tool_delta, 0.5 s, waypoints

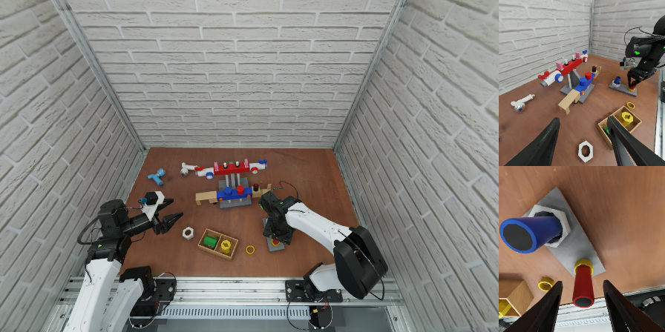R 107 822 313, -2 100 0, 93 2 -36, 55. L -269 662 359, 73 28 63, 65 1 -76, 64. Camera 889, 0 77 64, 100 0 0

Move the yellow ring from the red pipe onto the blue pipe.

R500501532499499498499 L500500500500500500501
